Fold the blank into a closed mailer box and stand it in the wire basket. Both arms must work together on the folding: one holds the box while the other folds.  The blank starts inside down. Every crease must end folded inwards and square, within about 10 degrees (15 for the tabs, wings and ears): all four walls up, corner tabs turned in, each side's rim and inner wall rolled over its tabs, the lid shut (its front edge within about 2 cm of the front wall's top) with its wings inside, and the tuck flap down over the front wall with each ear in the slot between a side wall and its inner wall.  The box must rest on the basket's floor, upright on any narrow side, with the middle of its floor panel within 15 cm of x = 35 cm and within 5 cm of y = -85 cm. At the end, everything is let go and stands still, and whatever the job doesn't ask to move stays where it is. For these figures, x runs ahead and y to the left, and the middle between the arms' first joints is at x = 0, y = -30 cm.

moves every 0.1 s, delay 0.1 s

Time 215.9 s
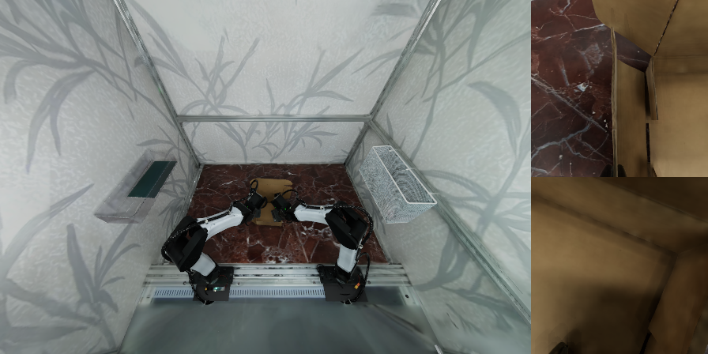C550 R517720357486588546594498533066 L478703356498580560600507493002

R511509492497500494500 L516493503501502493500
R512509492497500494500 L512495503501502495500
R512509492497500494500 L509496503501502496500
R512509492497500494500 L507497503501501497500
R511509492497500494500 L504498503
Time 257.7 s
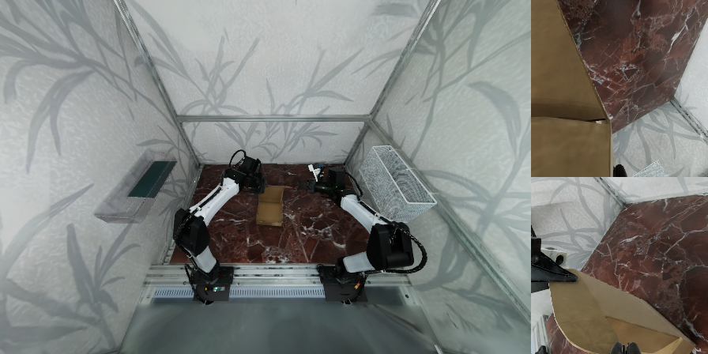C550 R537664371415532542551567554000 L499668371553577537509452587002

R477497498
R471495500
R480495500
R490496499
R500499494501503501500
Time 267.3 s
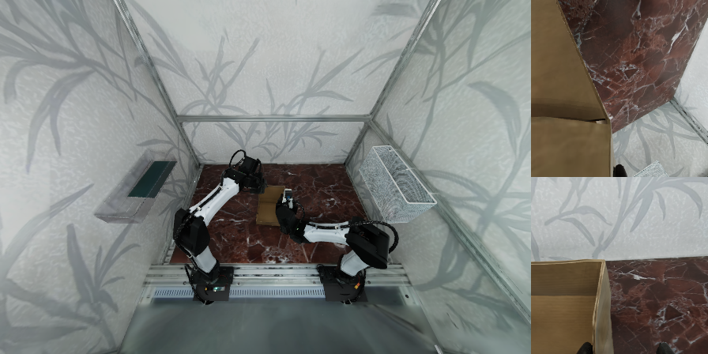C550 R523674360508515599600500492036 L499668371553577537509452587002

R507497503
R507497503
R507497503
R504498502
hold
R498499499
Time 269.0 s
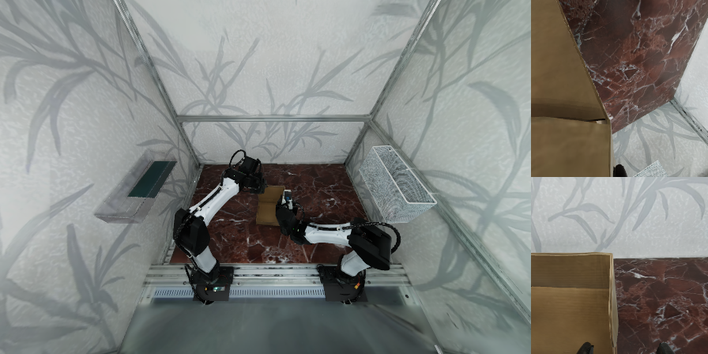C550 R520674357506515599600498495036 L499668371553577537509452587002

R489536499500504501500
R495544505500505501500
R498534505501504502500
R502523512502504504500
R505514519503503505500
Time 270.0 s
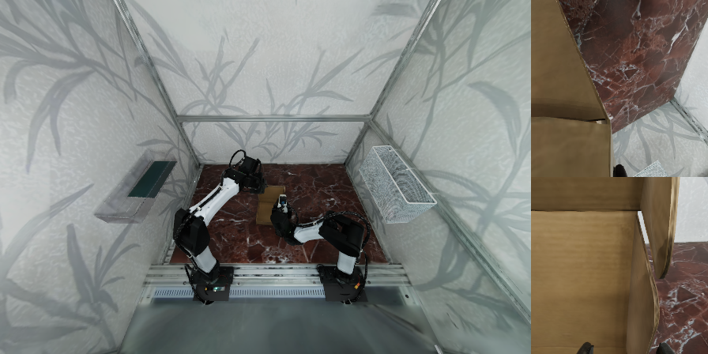C550 R520690362509515598600498491036 L499668371553577537509452587002

R507503502
R507501502
R507500501
R508498501
R508496501
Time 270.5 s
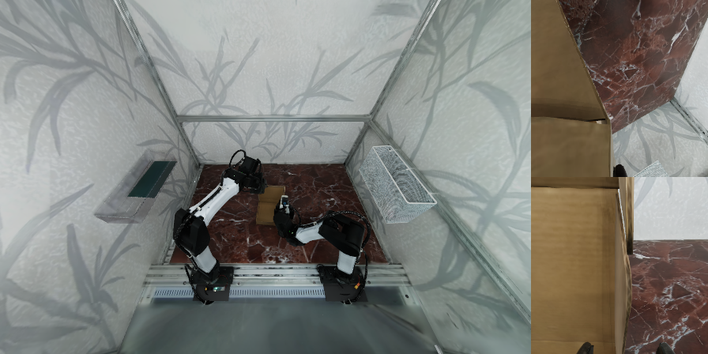C550 R522692362509516598600496492036 L499668370553577537509452587002

R508495501502501503500
R505495502502501503500
R502496502
R501496502
R501496502
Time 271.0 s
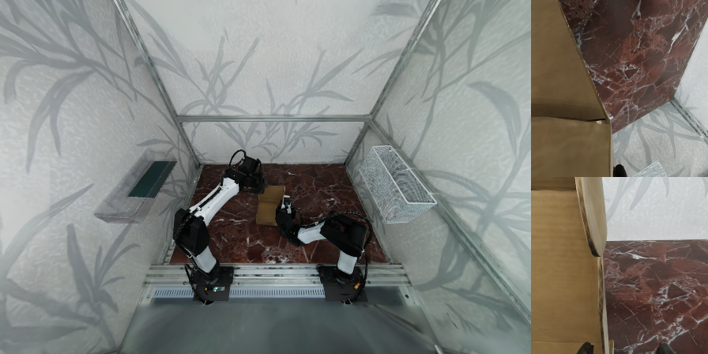C550 R524692362509516598600497492036 L499668370553577536509452587002

R501497502
R501497501
R501498501
hold
hold
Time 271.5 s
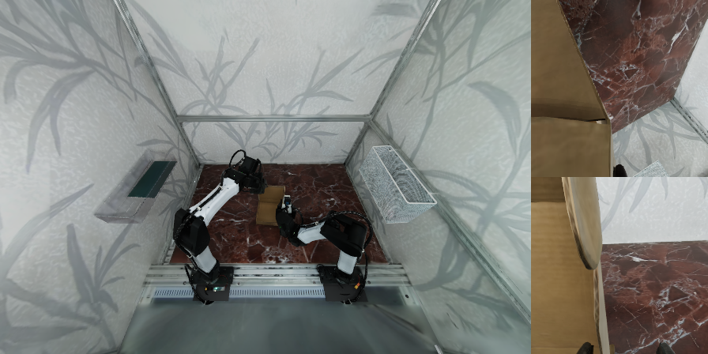C550 R524691363509515598600499491036 L499668370553577536509452587002

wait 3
R493500500
R487500501
R483500501
R482501502
R484507500
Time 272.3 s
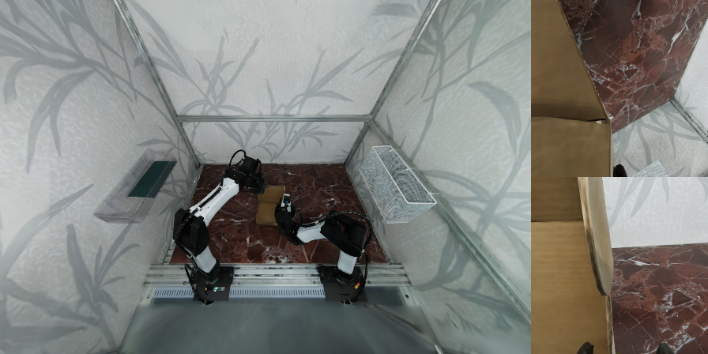C550 R521688364508513599600502491036 L499668370553577536509452587002

R488511499498501496500
R491511499498501496500
R492509499498501497500
R492508499498501498500
R491509498
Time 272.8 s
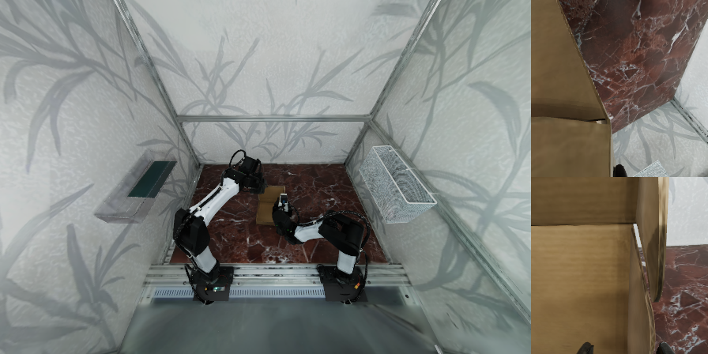C550 R519689364508514599600500492036 L499668370553577536509452587002

R491509498
R491509498
R491509499
R491509499
R493509499
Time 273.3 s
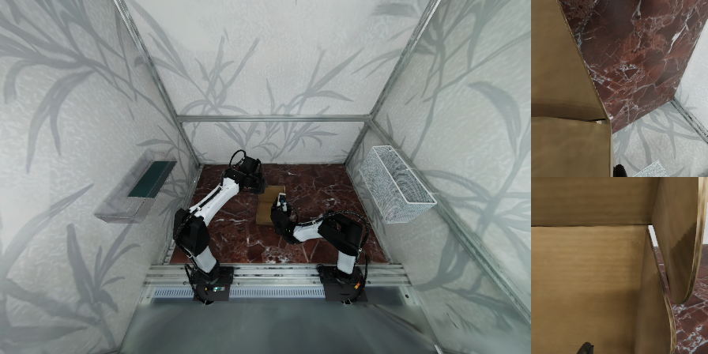C550 R517689364508514599600501492036 L499668370553577536509452587002

R494510498
R495509498
R495509498
R495509498
R496508498
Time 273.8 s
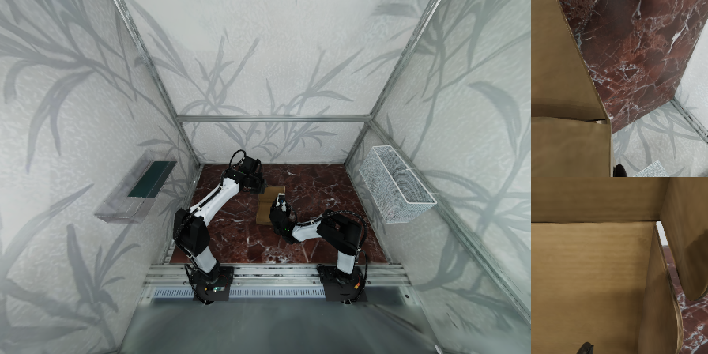C550 R516690364508515599600500492036 L499668370553577536509452587002

R498505499
hold
hold
hold
hold
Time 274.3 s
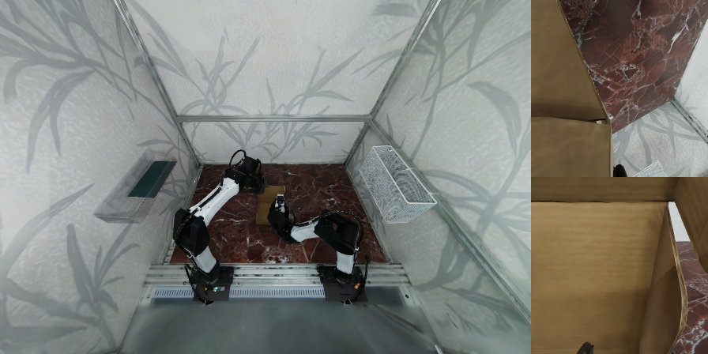C550 R516691364509515598600499491036 L499668370553577536509452587002

R499500500
R497500500
R497500500
R498499500
R506494499
R514488497
R515464494
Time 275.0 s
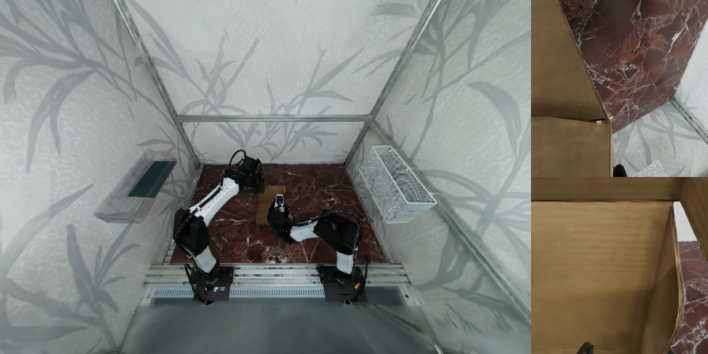C550 R516691364509516598600498491036 L499668370553577536509452587002

R515440492
R508440494
R504456497
R499484499499500497500
R497500498497500495500
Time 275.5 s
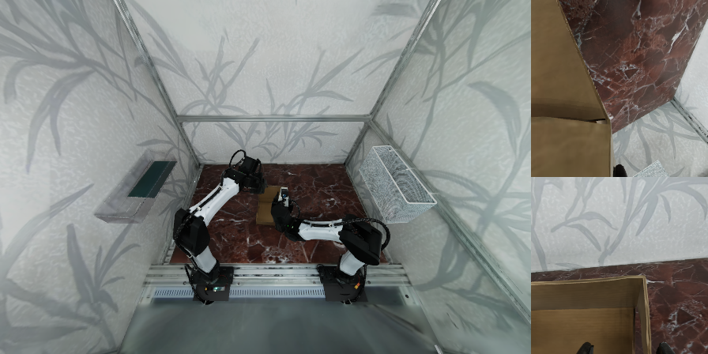C550 R518673362509514599600502491036 L499668370553577536509452587002

R497500499498500497500
R496498500
R497500500
R497501500
R497500500
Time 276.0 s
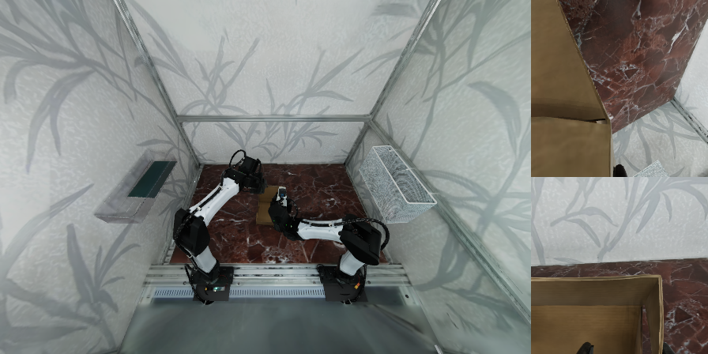C550 R517673362509516598600499491036 L499668370553577536509452587002

R498499500
hold
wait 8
R503498493
R506498487
R507499473
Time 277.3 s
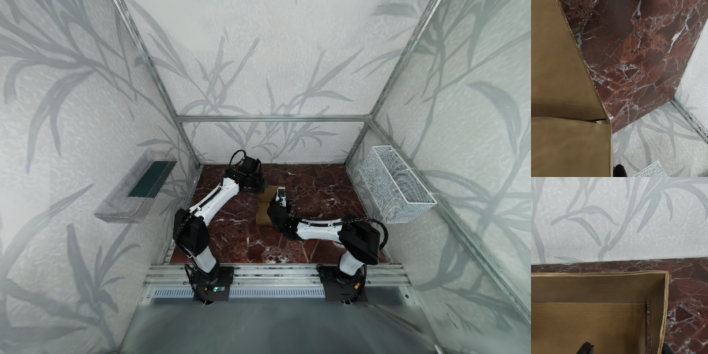C550 R515674361509516598600498491036 L499668370553577536509452587002

R510500461
R511500465
R519502477498497502500
R528506488494492504500
R532508492491486506500
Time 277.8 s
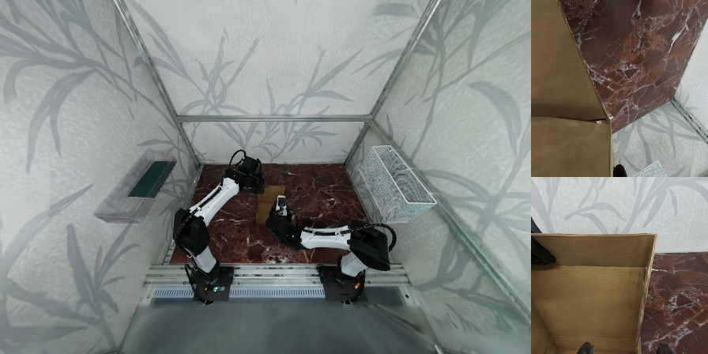C550 R517674349503517598600500497036 L499668370553577536509452587002

R528508495489482509500
R523511497487479509500
R518516496486476508500
R513519499486474507500
R507520501485472507500
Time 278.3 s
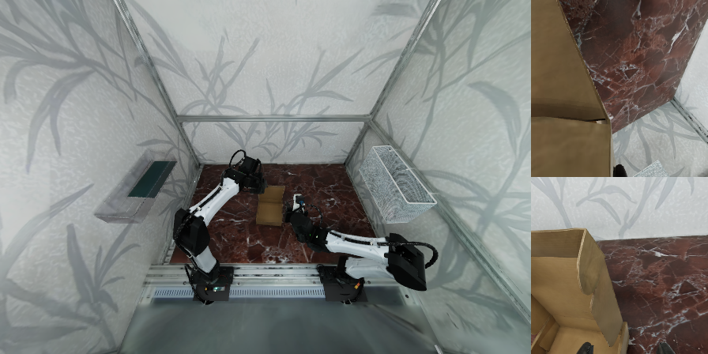C550 R530674349481528594598515515036 L499668370553577536509452587002

R503521502485471507500
R500520500486469507500
R499520497486468508500
R498518495487467508500
R496514493488468508500
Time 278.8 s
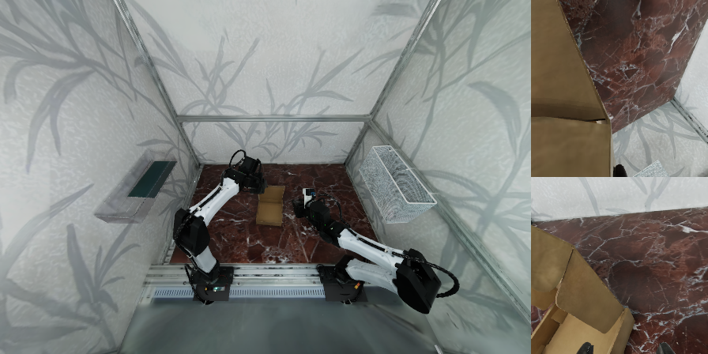C550 R537679355457540581589530533036 L499668370553577536509452587002

R494512491490470508500
R491509490492473507500
R489501491496479506500
R491495493498482506500
R495495496499483506500
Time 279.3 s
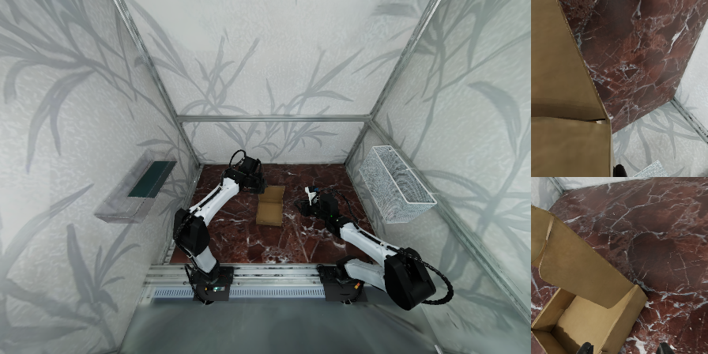C550 R537684354436545563577542548036 L499668370553577536509452587002

R500497499498484506500
R501499499497484506500
R498498496499486505500
R496496494501489504500
R496495492502491503500
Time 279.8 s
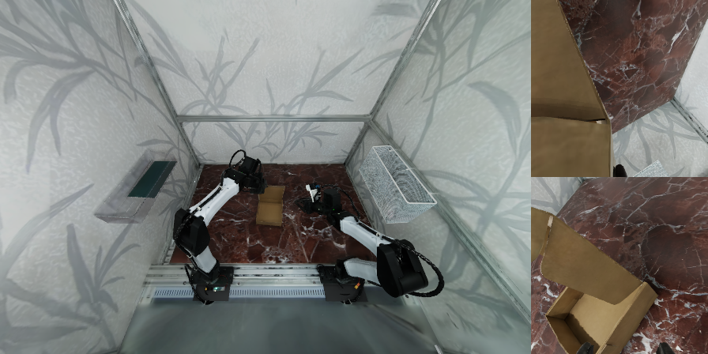C550 R539685356427544553569549554036 L499668370553577536509452587002

R497495494502494502500
R499496496502495501500
R500496497502496501500
R500496498502497501500
R500496499
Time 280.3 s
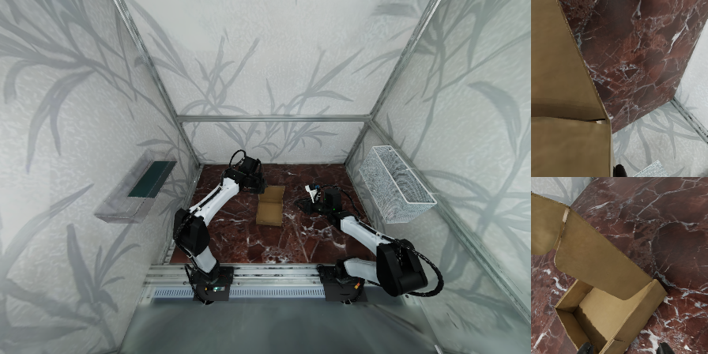C550 R538685355425543550566550557036 L499668370553577536509452587002

R499497500
R500498500
hold
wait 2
R500511510498494496495
R500522520496487493495
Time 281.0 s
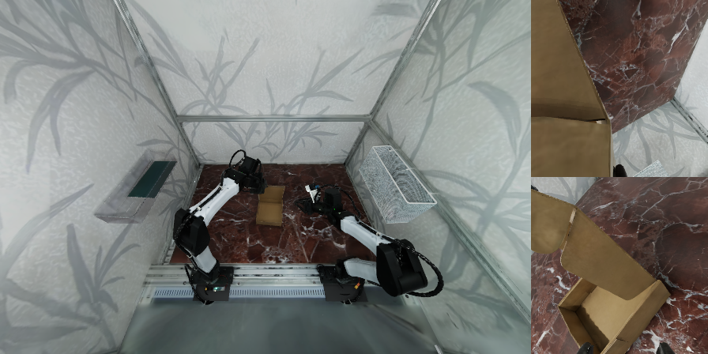C550 R538684355423542548564549559035 L499668370553577536509452587002

R500523518495488493494
R499531514494484491494
R497534510493480490494
R497529509493483492494
R499534508492482491494
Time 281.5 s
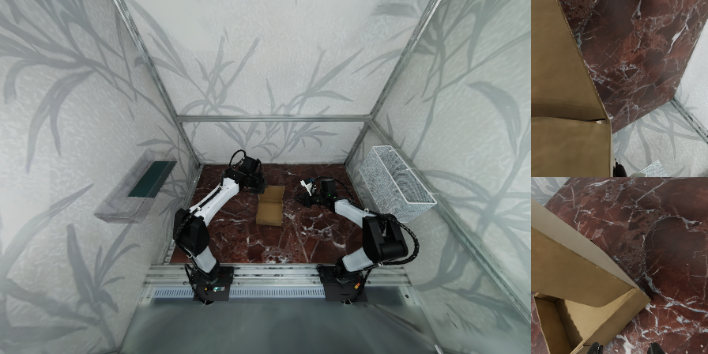C550 R538693368422554532558544568022 L499668370553577536509452587002

R499537505490480490494
R498532504491483492494
R500536504489482492494
R501539501488480491494
R500533501489483492495
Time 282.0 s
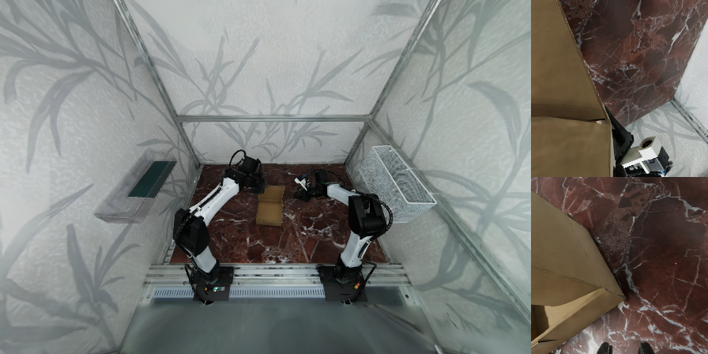C550 R537703378424563513547541578011 L499668370553577536509452587002

R494536494489488494495
R487538486489492495495
R479542492491495496495
R474543495493496497500
R478535495494498498500
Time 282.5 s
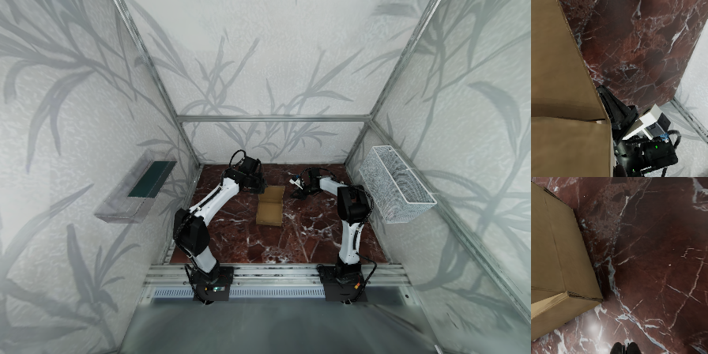C550 R533713379425566502542544579000 L499668370553577536509452587002

R479524496495500498500
R480515497496501498500
R479513496496501498500
R484514494495501498500
R486515493495502497500
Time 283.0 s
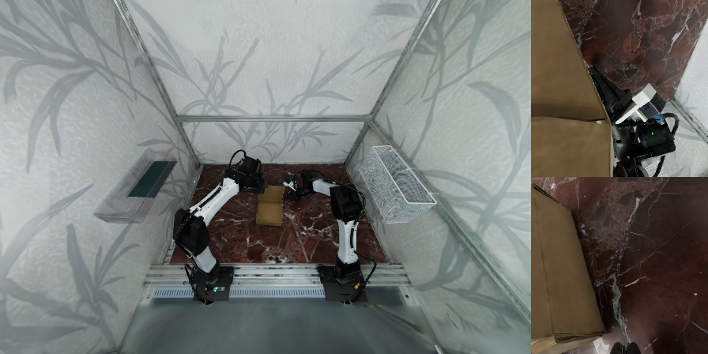C550 R525715379425566502540544581000 L499668370553577536509452587002

R489516493494502497500
R489517492494502497500
R489517491494501497500
R489518491494501497500
R489519490493501497500
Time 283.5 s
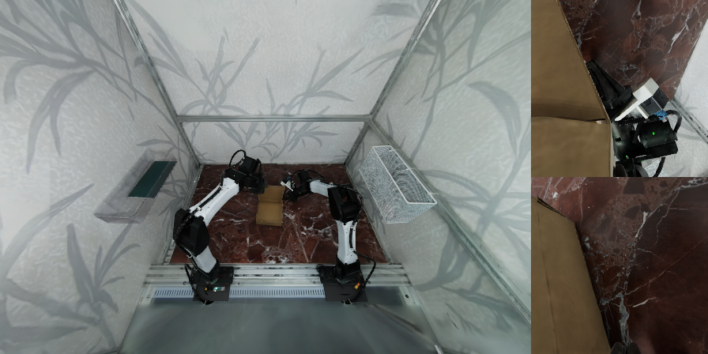C550 R522715379425566503541543581000 L499668370553577536509452587002

R491519490493501497500
R493518491494501497500
R496517492494501497500
R498516492494501497500
R498516492494501497500
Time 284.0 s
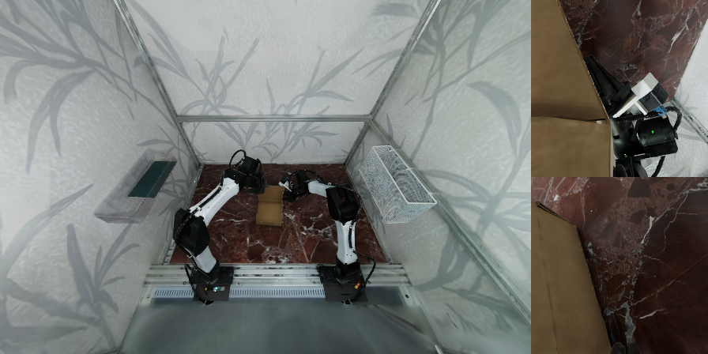C550 R520716379425566503541544580000 L499668370553577536509452587002

R498517492494501497500
R498517492494501497500
R499515492495500497500
R500509494496500498500
R501504496
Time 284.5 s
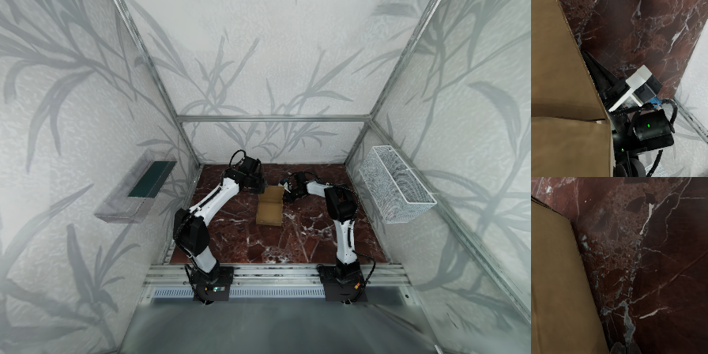C550 R519720378426567501542546578000 L499668370553577536509452587002

R501502497
R501501497
R501501498
hold
hold
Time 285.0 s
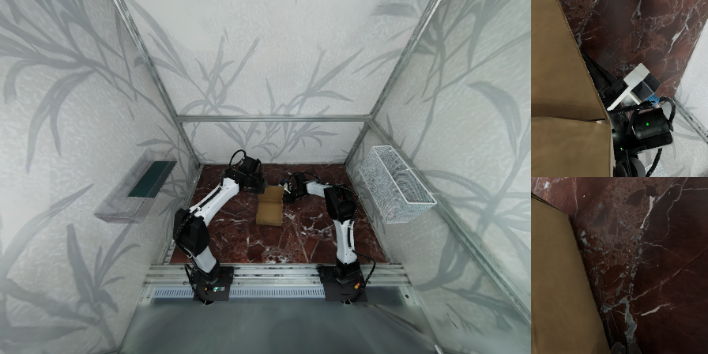C550 R519720377426568500543547577000 L499668370553577536509452587002

L499502492499500500500
L498504483498500501500
L497508474506500500500
L497512467514499499500
L497517465521499499500
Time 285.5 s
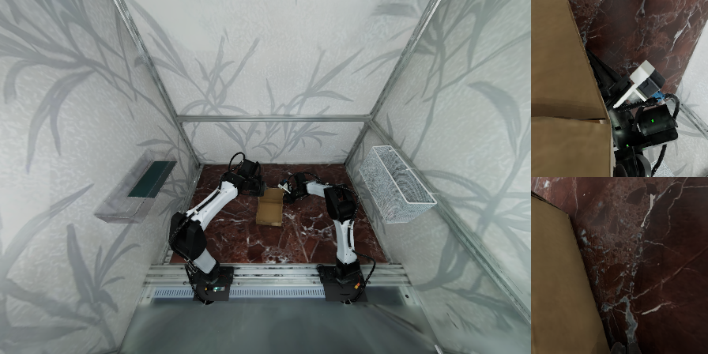C550 R519720377426568500543547577000 L498670363554574540510448585002

L497518470525498498500
L498519478524497497500
L498517482523496497500
L499513485523495497500
L499505493519495497500
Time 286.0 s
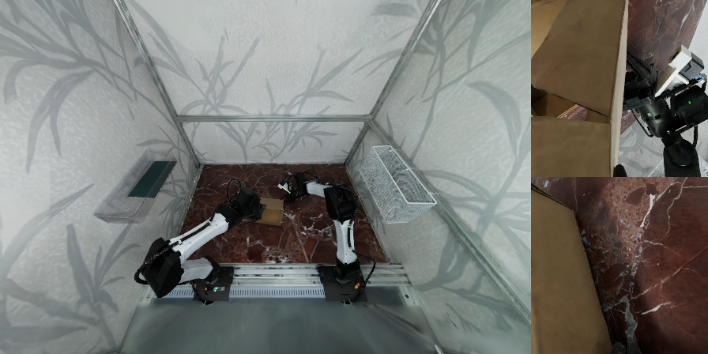C550 R519720377427568500543547577000 L496683345556564552512431571002

L499506495517495496500
L499508496517495495500
L498518490516495496500
L499512494513495496500
L499508500513495495500
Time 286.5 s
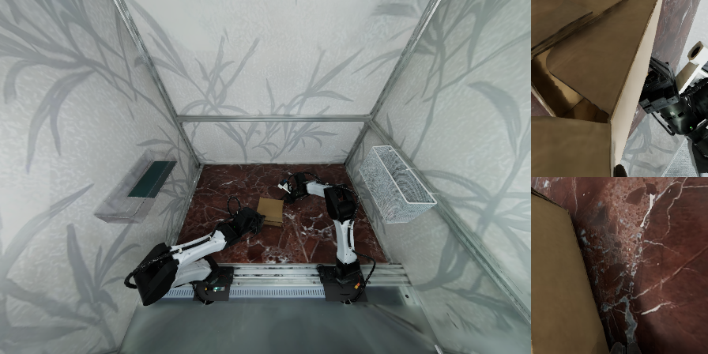C550 R519720377427568500543547577000 L495696337556557560512422562002

L501505504514495494500
L500510502512496495500
L501510502511496496500
L501501504510497496500
L502498505510497496500
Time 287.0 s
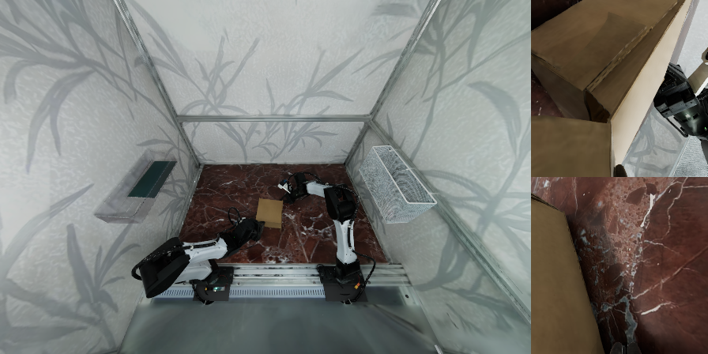C550 R519720377427568500543547577000 L495703335556551565509418556002

L501498506510497496500
L501499506510497497500
L501496506509498498500
L501494506509498498500
L500496505509498498500
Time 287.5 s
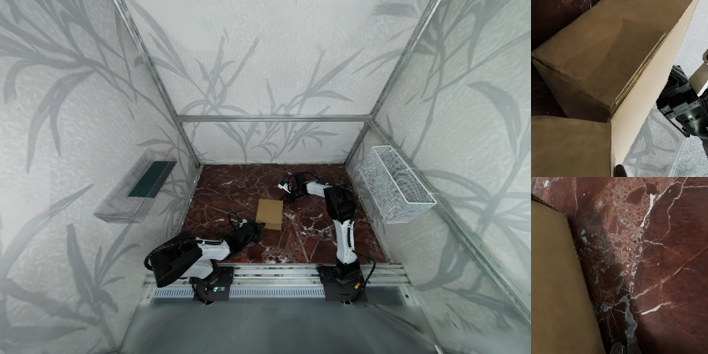C550 R519720377427568500543547577000 L495706335557547568507415552002

L500499504509498498500
L500499504509498499500
L500496504508498499500
L500493504507499499500
L499492504506499499500
